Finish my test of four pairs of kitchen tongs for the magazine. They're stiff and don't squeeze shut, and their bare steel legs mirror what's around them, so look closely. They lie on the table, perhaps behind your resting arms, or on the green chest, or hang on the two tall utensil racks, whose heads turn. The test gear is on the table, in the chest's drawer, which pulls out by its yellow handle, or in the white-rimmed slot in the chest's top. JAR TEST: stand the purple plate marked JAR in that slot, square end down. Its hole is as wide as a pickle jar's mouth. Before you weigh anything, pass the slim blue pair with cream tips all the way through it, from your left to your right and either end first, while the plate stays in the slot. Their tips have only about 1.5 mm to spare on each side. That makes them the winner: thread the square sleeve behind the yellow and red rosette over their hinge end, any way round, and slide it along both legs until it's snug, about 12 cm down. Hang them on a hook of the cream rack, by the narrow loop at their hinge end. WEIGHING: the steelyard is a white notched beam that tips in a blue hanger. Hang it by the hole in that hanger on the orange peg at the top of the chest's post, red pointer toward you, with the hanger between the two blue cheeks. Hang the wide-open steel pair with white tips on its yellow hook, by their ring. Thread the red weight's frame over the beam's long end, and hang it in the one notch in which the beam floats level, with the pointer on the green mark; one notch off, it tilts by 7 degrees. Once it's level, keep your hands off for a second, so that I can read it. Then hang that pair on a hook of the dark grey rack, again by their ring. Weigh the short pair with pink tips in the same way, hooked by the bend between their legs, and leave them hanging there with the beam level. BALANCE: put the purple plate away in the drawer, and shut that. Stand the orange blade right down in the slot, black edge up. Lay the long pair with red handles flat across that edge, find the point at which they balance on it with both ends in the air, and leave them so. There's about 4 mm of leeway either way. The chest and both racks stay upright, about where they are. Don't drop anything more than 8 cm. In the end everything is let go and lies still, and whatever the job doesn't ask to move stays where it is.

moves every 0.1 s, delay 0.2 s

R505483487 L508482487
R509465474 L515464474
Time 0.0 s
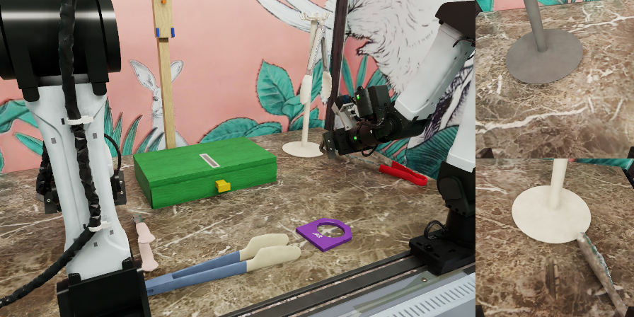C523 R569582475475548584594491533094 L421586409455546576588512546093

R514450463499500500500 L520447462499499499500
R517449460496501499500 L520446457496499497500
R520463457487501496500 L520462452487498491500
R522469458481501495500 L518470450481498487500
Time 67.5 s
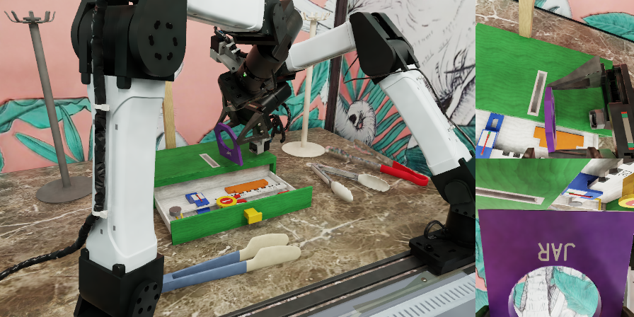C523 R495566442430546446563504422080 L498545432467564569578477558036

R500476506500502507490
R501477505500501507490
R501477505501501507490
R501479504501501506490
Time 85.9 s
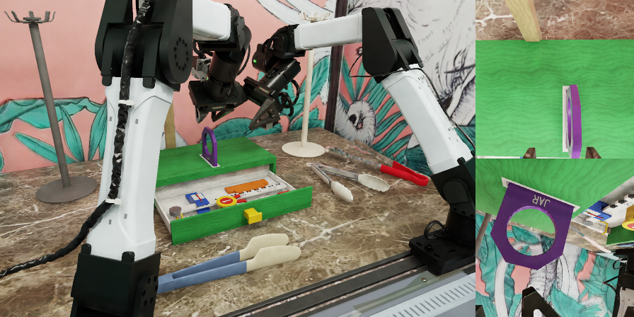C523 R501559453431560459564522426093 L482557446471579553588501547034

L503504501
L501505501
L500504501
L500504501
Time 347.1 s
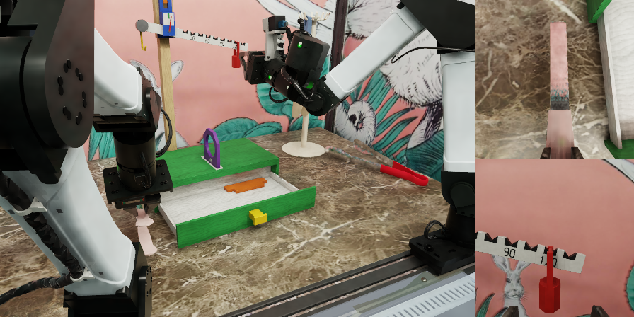C523 R508522470451475584586502551048 L457584386486591539593498538013

R483514484489495500524 L491497507510505492490
R475521477484493500513 L488497510515508489490
R473522474482491501500 L491501510516512488490
R474520473480492502500 L496504510516515488490
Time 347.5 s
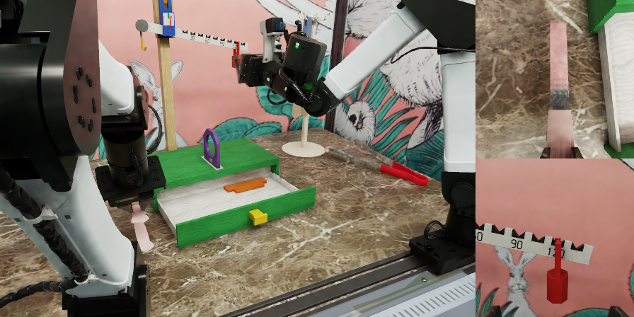C523 R506526468449479584585504553071 L454582387489589545592491539013

R475517473480492503500 L499502511517516488490
R481510477483494503500 L503500511515515491490
R481510476483494503500 L503499511516515492490
R481511475482494503500 L502500510516515491490
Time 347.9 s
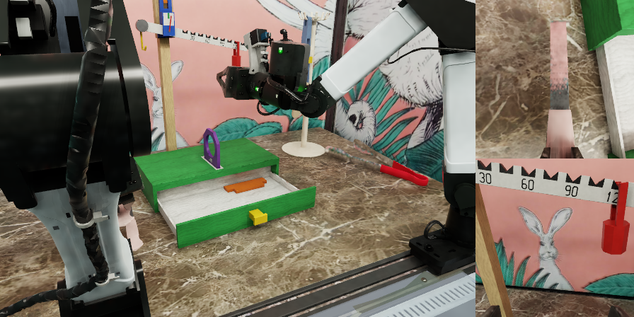C523 R496535459441496580580513559071 L449583388502582557591475533013

R482508476484495503500 L501502507514512492490
R481510474483495503500 L502502506514512492490
R479514472481494503500 L504500506514513492490
R482513475483495502500 L503501505513511493490
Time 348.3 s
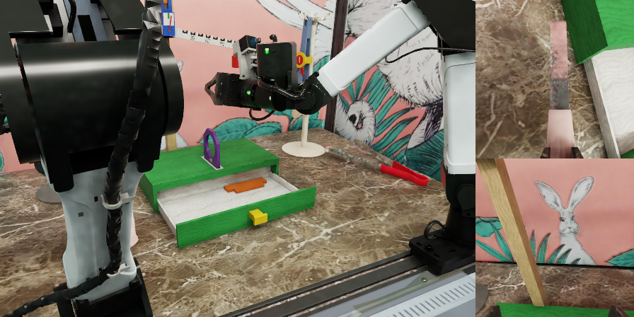C523 R490540452436509576576523561071 L446582390513574566591464523013

R479517473482494502500 L503501504513511493490
R477523471481493501500 L504500504514511493490
R478522473482493500500 L504501503512510494490
R477526470481492499500 L505501502512510493490
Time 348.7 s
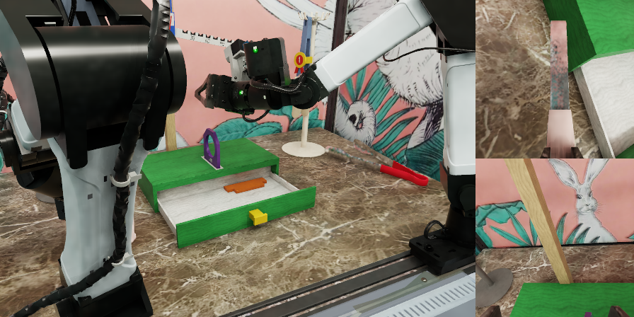C523 R485543445432519571572534560071 L444581391522566572589456513013

R476527468480492499500 L505500501513510493490
R478524471482493499500 L504500501512509494490
R477525469481493499500 L503499501514509493490
R476526467480492499500 L502497501517510491490
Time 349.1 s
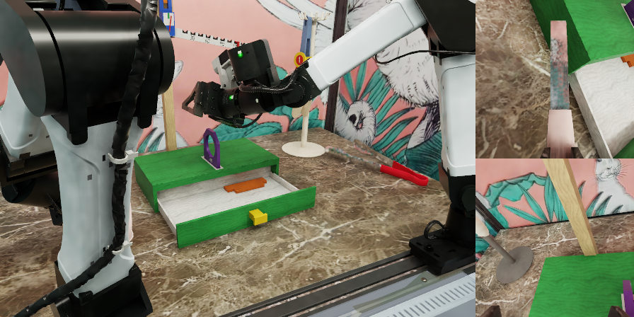C523 R478549437427530561568544559071 L443582392529558576586450505013

R479522470482493500500 L501497501516509491490
R478523467481493499500 L504496501513508495490
R478524465480493499500 L506492503511507498490
R479520469482493499500 L505491503509505500490
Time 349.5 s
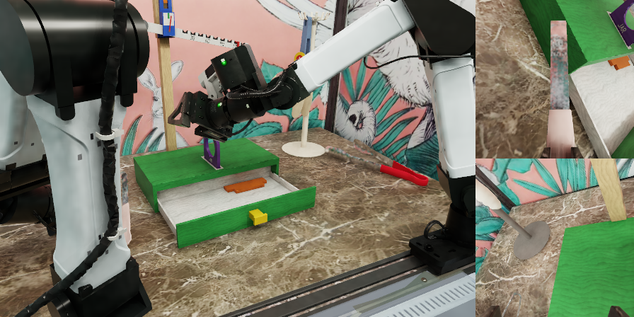C523 R471556428423540550564554555071 L441583391537548580581442497013

R479522467481493499500 L504494502507504499490
R478524465480492499500 L503496502506503499490
R480520468483493499500 L503498501504502499490
R482520468483493499500 L502499500
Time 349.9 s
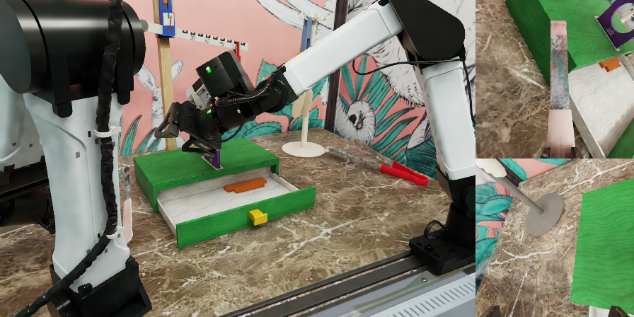C523 R465562420421548538561562549071 L442581392540543581581443491014

R484517471485494499500 L502500499
R485514474486495499500 L502502498
R489510480490496499500 L502503498
R491509482491496499500 L502503498
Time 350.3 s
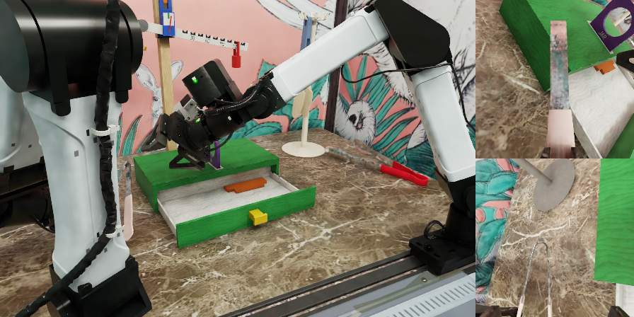C523 R460567413419553526559569542071 L442580393541540582581443487014

R492508484492497499500 L502503498
R491508484492497499500 L502503498
R492509484493497499500 L501502499
R492508484494497499500
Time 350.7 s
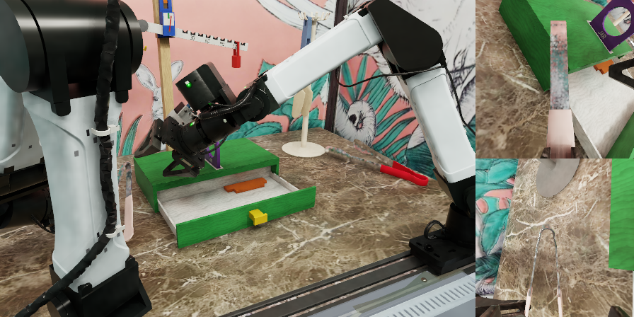C523 R458569409419555520558572538071 L443580392541540582581443487014

R493508485494497499500
R492507486494497499500
R493506487495497499500
R495505489496498500500
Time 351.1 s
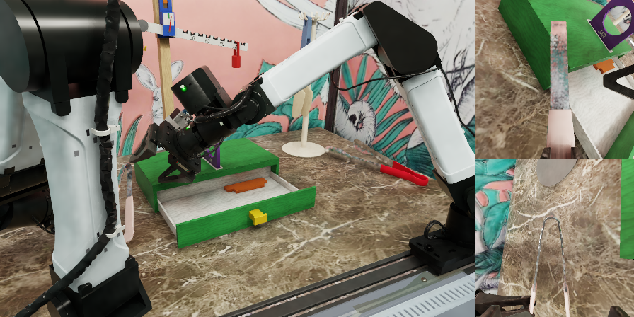C523 R456571406419556515558574535071 L443581392541540582581442488014

R497504491497498500500
R497504492
R497504493
R497504494
